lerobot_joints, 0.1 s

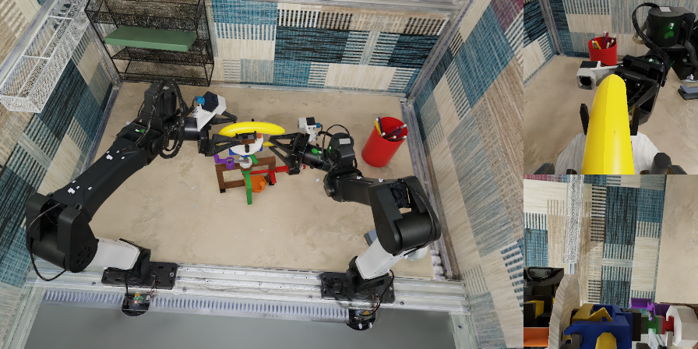R joints 19 92 36 57 -53 88, 328 -48 219, 31 95 0, 5 -1 -100, 35. L joints -19 76 62 -12 55 24, 303 57 302, 22 -94 -25, -97 -22 -2, 65. Camera -184 -28 946, 49 1 -87, 6 -100 2
{"right_j1.pos": 19.0, "right_j2.pos": 91.7, "right_j3.pos": 36.3, "right_j4.pos": 57.2, "right_j5.pos": -53.1, "right_j6.pos": 87.8, "right_grip.pos": 38, "left_j1.pos": -19.3, "left_j2.pos": 76.2, "left_j3.pos": 62.3, "left_j4.pos": -12.0, "left_j5.pos": 54.9, "left_j6.pos": 24.2, "left_grip.pos": 72}

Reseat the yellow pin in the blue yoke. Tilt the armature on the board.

{"right_j1.pos": 19.5, "right_j2.pos": 91.9, "right_j3.pos": 36.3, "right_j4.pos": 57.6, "right_j5.pos": -52.0, "right_j6.pos": 88.1, "right_grip.pos": 39, "left_j1.pos": -19.7, "left_j2.pos": 76.4, "left_j3.pos": 62.2, "left_j4.pos": -11.6, "left_j5.pos": 53.9, "left_j6.pos": 23.9, "left_grip.pos": 73}
